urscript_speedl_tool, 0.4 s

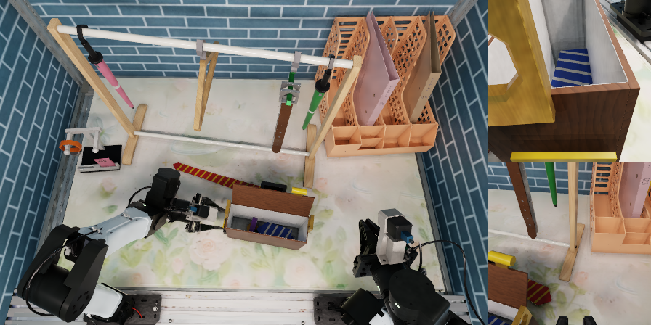R 245 612 117, -12 41 90, 99 1 12, 10. L -57 827 175, 94 29 -15, -19 10 -98, 43. Camera 922, 0 92 38, 100 0 0

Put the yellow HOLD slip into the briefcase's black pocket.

speedl(in_tool([0.000, 0.000, 0.000, 0.00, 0.00, 0.00]), a=5) # right
rq_move(230) # right
speedl(in_tool([-0.020, -0.003, 0.008, 0.04, -0.01, -0.01]), a=5) # left
rq_move(143) # left
